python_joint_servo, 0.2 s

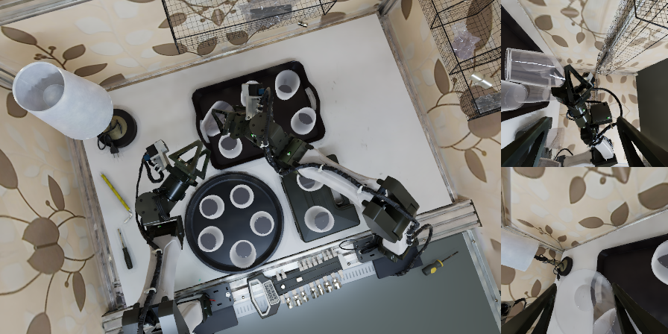R joints 36 123 90 12 3 49, 513 57 176, 78 51 -37, 14 -70 -70, 76. L joints -5 94 42 53 49 -94, 413 146 240, 60 -80 0, 5 4 100, 94. Camera 254 64 974, 11 -3 -99, -29 -96 0
right.servo_j([0.637, 2.153, 1.573, 0.201, 0.048, 0.852])
right.gripper.move(0.076)
left.servo_j([-0.083, 1.646, 0.740, 0.922, 0.850, -1.644])
left.gripper.move(0.094)

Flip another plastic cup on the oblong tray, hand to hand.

right.servo_j([0.654, 1.980, 1.348, 0.463, 0.036, 1.264])
right.gripper.move(0.035)
left.gripper.move(0.095)
